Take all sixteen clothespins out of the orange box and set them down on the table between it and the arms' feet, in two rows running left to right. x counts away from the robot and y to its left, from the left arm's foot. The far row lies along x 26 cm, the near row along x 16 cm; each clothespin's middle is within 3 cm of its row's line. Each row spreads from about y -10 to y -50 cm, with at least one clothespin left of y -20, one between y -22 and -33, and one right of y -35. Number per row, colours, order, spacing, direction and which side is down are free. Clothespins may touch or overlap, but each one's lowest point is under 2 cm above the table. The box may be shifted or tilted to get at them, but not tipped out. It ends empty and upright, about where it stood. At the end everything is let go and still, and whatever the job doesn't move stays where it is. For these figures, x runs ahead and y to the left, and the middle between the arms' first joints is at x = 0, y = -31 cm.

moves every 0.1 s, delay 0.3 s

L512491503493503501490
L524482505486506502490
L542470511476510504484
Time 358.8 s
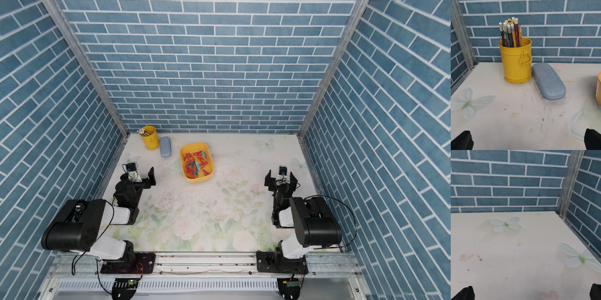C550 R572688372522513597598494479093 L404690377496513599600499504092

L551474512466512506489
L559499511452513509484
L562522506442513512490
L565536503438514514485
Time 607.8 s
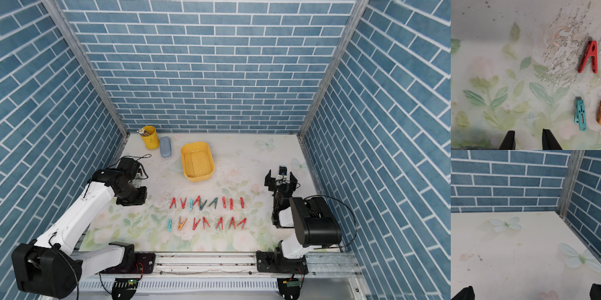C550 R572688372522513597598493479093 L415690331505598519599494509023

done
